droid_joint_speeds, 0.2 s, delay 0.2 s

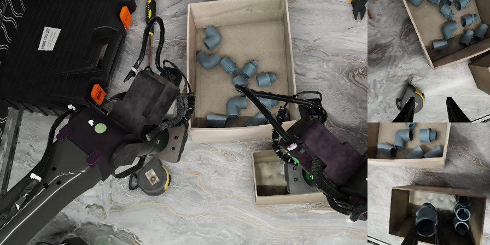R joints 51 73 49 -41 8 41, 205 -90 120, 37 25 -89, 18 -96 -19, 22. L joints -35 74 59 -52 -2 -17, 246 139 158, 35 -19 -92, -31 -95 8, 46. Camera -1 -5 868, 35 16 -92, 6 -99 -15

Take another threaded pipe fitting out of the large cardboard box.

[0.00, 0.00, 0.00, 0.00, 0.00, 0.00, 0.88, -0.11, 1.24, 1.58, -0.74, -0.18, -1.08, 0.53]
